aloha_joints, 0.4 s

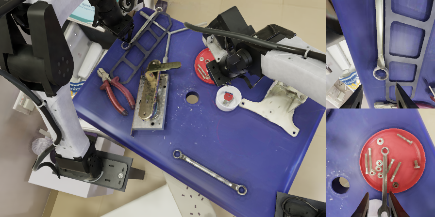R joints 43 117 88 -43 1 3, 335 9 60, 24 23 -94, 65 -76 -1, 28. L joints 2 121 98 -66 2 29, 410 322 61, 3 -3 -100, -45 -89 1, 45. Camera 24 35 663, 28 17 -95, 22 -97 -10
[0.040, 2.104, 1.706, -1.150, 0.040, 0.508, 0.50, 0.759, 2.037, 1.544, -0.749, 0.013, 0.052, 0.30]

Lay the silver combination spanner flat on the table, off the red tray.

[0.040, 2.107, 1.694, -1.143, 0.041, 0.499, 0.51, 0.752, 2.050, 1.522, -0.713, 0.024, 0.061, 0.31]
